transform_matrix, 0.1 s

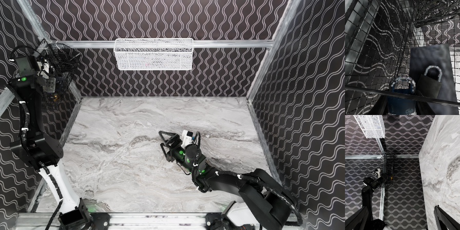R 291 -20 210, 70 72 -4, -4 -1 -100, 92. L 528 538 324, 66 44 -61, 21 -89 -41, 37. Camera -121 -66 892, 63 0 -78, 0 -100 0
right matrix: 0.716 -0.043 0.697 0.291 -0.698 -0.013 0.716 -0.020 -0.021 -0.999 -0.039 0.210; gripper: 0.092
left matrix: 0.718 0.211 0.663 0.528 -0.145 -0.887 0.439 0.538 0.681 -0.411 -0.606 0.324; gripper: 0.037

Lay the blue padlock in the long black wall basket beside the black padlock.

right matrix: 0.715 -0.045 0.697 0.291 -0.698 -0.015 0.716 -0.020 -0.021 -0.999 -0.042 0.209; gripper: 0.094
left matrix: 0.686 0.244 0.685 0.540 -0.117 -0.893 0.435 0.538 0.718 -0.378 -0.584 0.316; gripper: 0.000
